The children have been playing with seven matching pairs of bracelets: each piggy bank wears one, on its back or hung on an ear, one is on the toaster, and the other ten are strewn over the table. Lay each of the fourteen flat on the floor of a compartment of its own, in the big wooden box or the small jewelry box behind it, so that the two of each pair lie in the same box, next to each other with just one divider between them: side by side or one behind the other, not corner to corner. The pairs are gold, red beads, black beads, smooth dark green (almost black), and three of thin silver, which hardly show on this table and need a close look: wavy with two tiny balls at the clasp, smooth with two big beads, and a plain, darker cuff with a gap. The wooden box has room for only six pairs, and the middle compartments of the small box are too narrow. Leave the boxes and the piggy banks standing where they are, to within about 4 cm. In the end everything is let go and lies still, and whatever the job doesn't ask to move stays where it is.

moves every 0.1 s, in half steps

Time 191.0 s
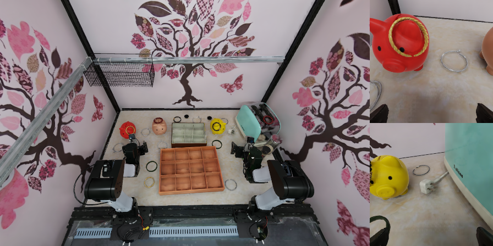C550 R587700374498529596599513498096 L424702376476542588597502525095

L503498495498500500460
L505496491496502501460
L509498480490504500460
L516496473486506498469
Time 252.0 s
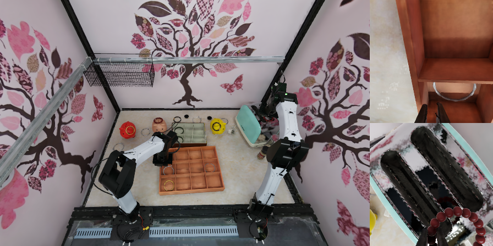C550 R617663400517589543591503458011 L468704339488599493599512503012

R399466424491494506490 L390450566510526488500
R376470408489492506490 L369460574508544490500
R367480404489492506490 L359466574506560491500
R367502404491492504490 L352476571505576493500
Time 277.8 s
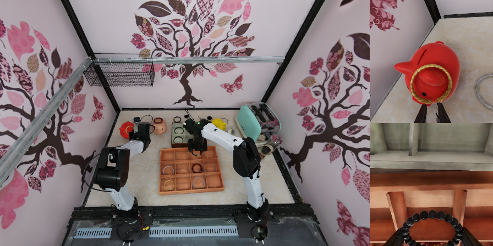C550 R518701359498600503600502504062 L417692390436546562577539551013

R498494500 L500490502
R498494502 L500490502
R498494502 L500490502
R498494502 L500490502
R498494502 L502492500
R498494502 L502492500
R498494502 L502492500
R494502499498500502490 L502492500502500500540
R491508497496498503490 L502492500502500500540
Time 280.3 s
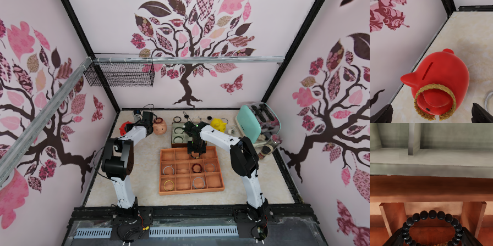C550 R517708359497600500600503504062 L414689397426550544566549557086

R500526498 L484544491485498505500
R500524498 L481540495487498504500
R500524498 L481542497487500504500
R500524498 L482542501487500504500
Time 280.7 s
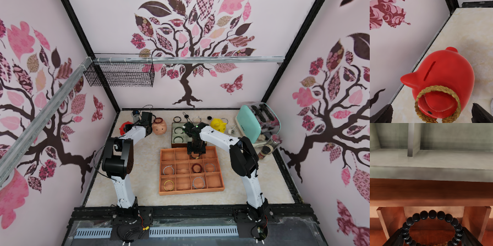C550 R516709359496600500600504505062 L412690397425551542565550557086

R502524498 L488540500487502504500
R502524498 L490538500488502502500
R501526496 L492536499488502502500
R501524496 L494534499488502502500
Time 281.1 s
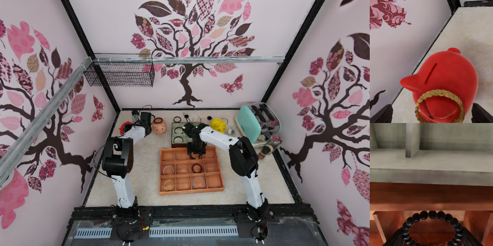C550 R516710359497600500600503505062 L411691397424550541565550557086

R501522496 L496536499488502502500
R500518498 L498534498488502502500
R500518498 L500532498490502502500
R502518498 L500532498490502502500
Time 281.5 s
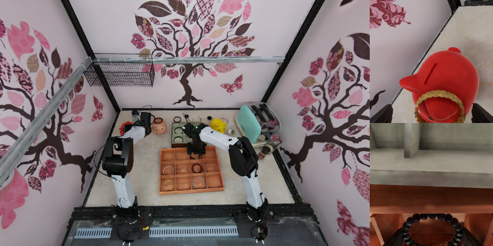C550 R516711359497600500600503505062 L410691397424550541565550557086

R502516498 L499532496490502502500
R502516498 L497532496488502502500
R502516498 L499532496488502502500
R501516496 L499532494488502502500
R502516498 L499532494488502502500
R501516496 L499532494488502502500
R501516496 L499532494488502502500
R502516498 L499532496488502502500
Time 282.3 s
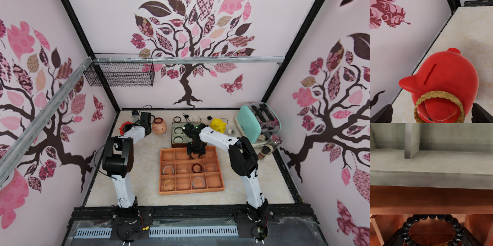C550 R516711359496600500600504505062 L410692398424550541565551557086

R502516498 L499530496488502502500
R502516498 L499524496492502501500
R501516496 L499514496494502501500
R502516498 L499512496
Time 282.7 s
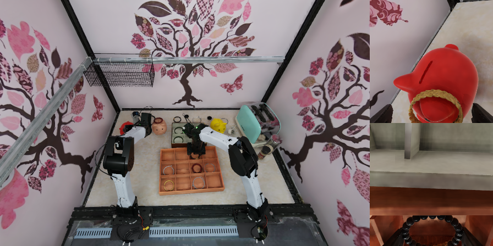C550 R516711359497600500600503505062 L410694398424551541565552556086

R501514496 L499512494
R502510498 L499512494
R502510498 L499512494
R502510498 L499512494
R502510498 L499512494
R502510498 L499512494
R502510498 L499512494
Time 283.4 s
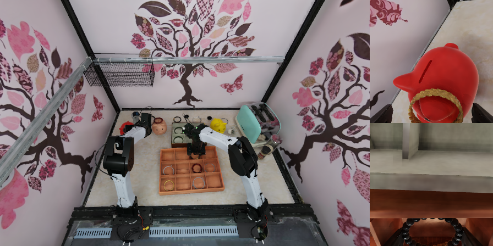C550 R516712359497600500600503505062 L410694397424551540565553555086

R502508498 L499510496
R500506498 L500506498
L500504500
hold
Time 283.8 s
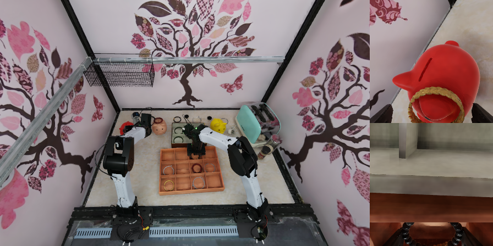C550 R516713358497600499600503505062 L410695397424551540565554554086

hold
R500500500500500500514 L501506504500500498460
R500500500500500500506 L503510506500500498460
R504490497 L503508506500500498460
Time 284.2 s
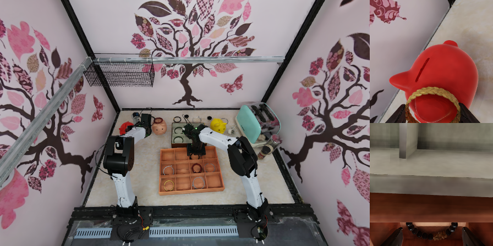C550 R516713358497600499600503505065 L410695397424551540565554554056

R505478495498500498500 L503504504500500500460
R505456495 L503504504500500500460
R505434495 L503504504500500500460
R504410501505500503500 L508494499498500498490
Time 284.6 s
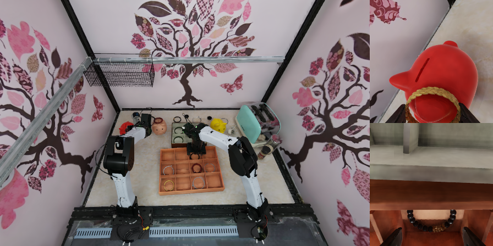C550 R516709358498600498600502506066 L410695397424551540565553554056

R507398507510502508500 L513482492
R528384519519504513500 L520464488
R543364537528508519500 L525446483
R565348568539510526500 L533432478500504498490
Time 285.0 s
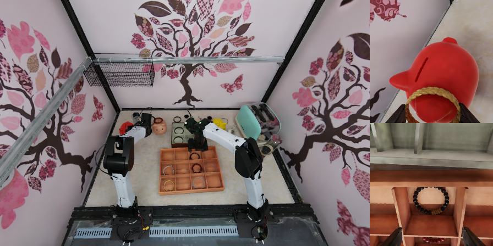C550 R519697360493600505600507505066 L411695396424553538565555552056

R585346591545512527500 L543420476504508497490
R595360611551512522500 L560426461497520494490
R593372622554508519500 L575442444490528492490
R588384639561504514500 L596472414472544489490
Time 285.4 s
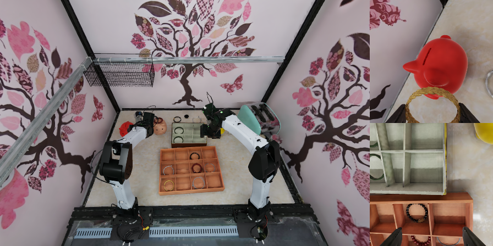C550 R534681376484596524599516499066 L419687390429556544571555545056

R584380656569502510500 L613492395457556487490
R586390668574498503500 L625504382449568487490
R588400675575498497500 L629508380447574485490
R593438672565496489500 L630512375445578485490
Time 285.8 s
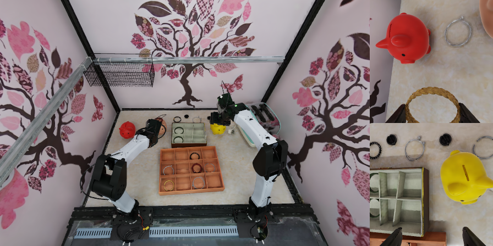C550 R549672398483586549598518502066 L438688374449571549583555506056

R597476670554496482500 L628514374443578486490
R598524653539496477500 L630518371443580488490
R599550637528496475500 L627518368443582488490
R593560614518496476500 L624520364443584490490
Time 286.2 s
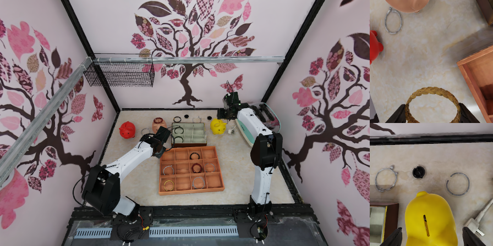C550 R564684417491582557600508505066 L459691357474586545579546459056

R589558600512496478500 L622518363445584489490
R579552581509498482500 L616516364450582491490
R573550570505498485500 L612512366452580490490
R561546556504500487500 L602508376456574490490
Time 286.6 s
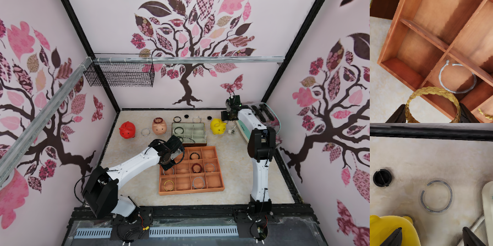C550 R575699427497585553600500507066 L477695338493595529555528421056

R554540551504502489500 L596504386460568491490
R544534541503502491500 L588504401464560492490
R537530538503502493500 L584502410466554494490
R530520533 L569502421471546495490
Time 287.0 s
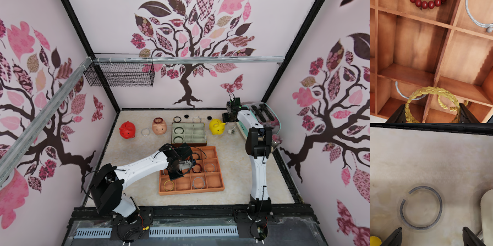C550 R580709431499586550600496507066 L490698324502599513528512405056

R525514528504504497500 L560500428475540496490
R521504525504504497500 L546500439479532498490
R519494525506504499500 L540498448482526499490
R518486519506504499500 L526496463486518498490
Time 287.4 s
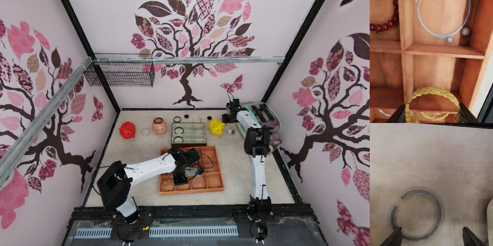C550 R581714432500587549600496508066 L497701317503600504513504401056

R517482515508504499500 L517492473488512500490
R517480517508504499500 L510488478492508499490
R517480517508504499500 L509484482494506499490
R517478517508504499500 L507484483496504499490
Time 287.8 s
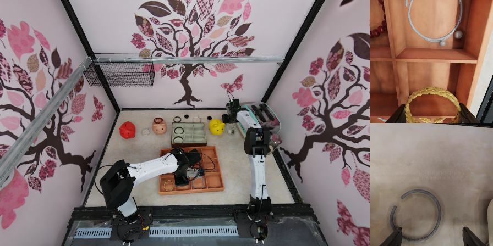C550 R581714432500587549600496508066 L498702316503600502511502401056

R517478517508504499500 L507484484496504499490
R517478517508504499500 L507484484496504499490
R517480517508504499500 L507484484496504499490
R517480517508504499500 L507484484496504499490
R517482513506504499500 L508484486
R514486512506502499500 L506486487
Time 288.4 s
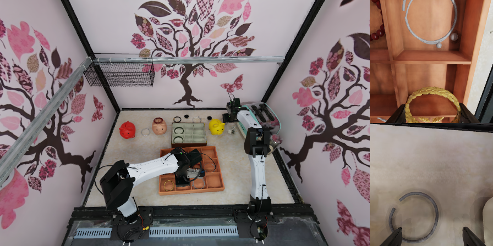C550 R582713433500587550600496507066 L499701315503600501510501400056

R512488510 L501492492
R512488510 L499494492
R510488510 L499494494
R510488510 L499494494
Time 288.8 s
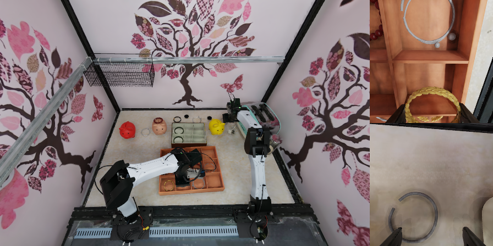C550 R582713433500587550600496507066 L499701315503600501509501400056

R510488510 L501494494
R510488510 L501494496
R512488510 L501494496
R510488510 L501494496
R508490511 L501494496
R504488509 L501496496
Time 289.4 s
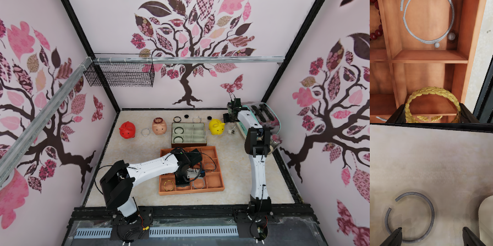C550 R583713433500587550600496507066 L499700315503600501509500400056

R502488510 L499496496
R502490510 L499498496
R502488510 L499498496
R502488510
R502488510
R502490510
R502490510504502499460 L500504500502500500490
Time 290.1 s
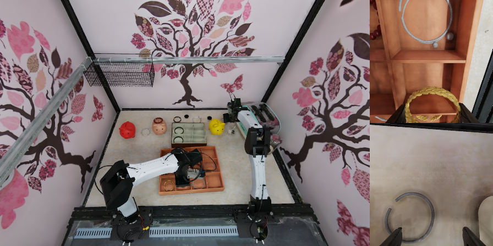C550 R583713433500587550600496507057 L499700314503600500509500400056

R502492510504502499460 L499510504504502499490
R503494508504502499477 L499514506506502501490
R503502504 L495520507509504503490
R502504502 L493524507509504505490
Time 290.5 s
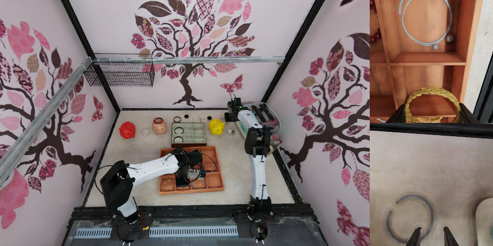C550 R583712434501586551600495506026 L499701314503600501508501400056

R502506502500504502500 L491528508507502505490
R502510500 L493528507507500503490
R502512498 L493526507505500503490
R502514498 L491528506
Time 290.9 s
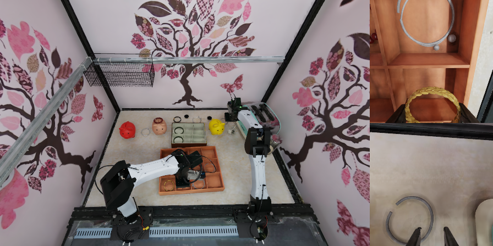C550 R583711434501586552600495506026 L499703315503600503507503400056

R502516498 L493530505
R503518495498506502500 L491530506
R503518495496506503500 L491532506
R503520493496506503500 L493530505
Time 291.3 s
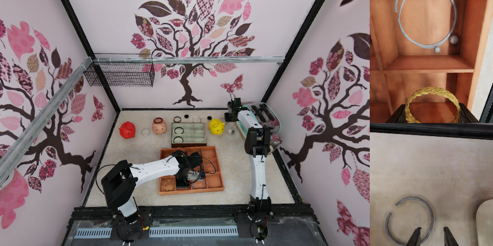C550 R583712435501586552600496506026 L499705315503600503507503400056

R503518493496506503500 L493528505
R503520493497506505500 L491530506
R503522493497506505500 L491532506
R503522493497506505500 L491530504
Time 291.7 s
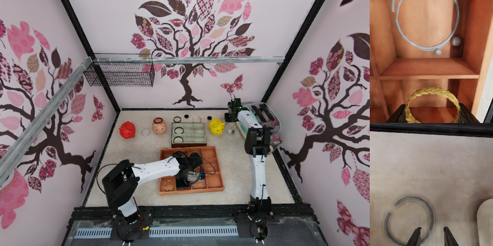C550 R583713434501586551600496505026 L499708315503600503507503400056

R501522496496506503500 L491530506
R502522498496504503500 L491530506
R502522498 L491528506
R500518500 L491530504
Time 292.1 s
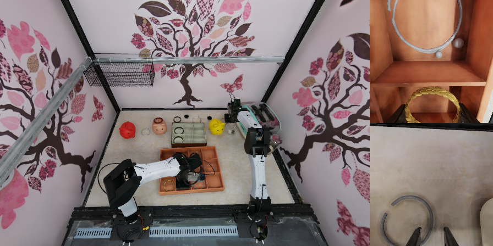C550 R584715434501586550600496505026 L500710315503600503507503400056

R500512502 L491532506
R501508504 L489530504
R501508506 L489528504
R501508506 L491524504
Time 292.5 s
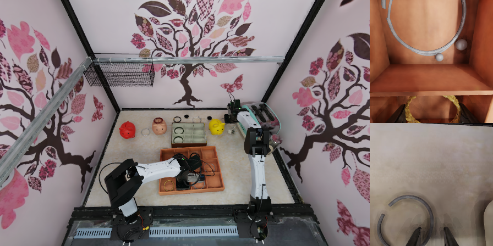C550 R584717434501587549600496505026 L499712315503600503507503400056

R501506508 L491520506
R499506508 L491518504
R500506510 L489518504
R501506508 L486516502
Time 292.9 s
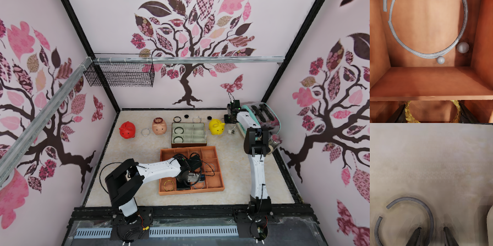C550 R584718434501587549600496505026 L500713315504600503507503400056

R501508504 L486516502
R500500500500500500500 L500500500500500500490
hold
hold
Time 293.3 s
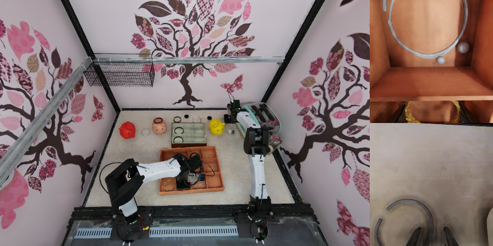C550 R584718435501587550600496505026 L500713315504600503507503400056

hold
R500516490494500501474 L500500500500500500514
R501530482490500500474 L500500500500500500506
R501528482490500500491 L498490498500500500505
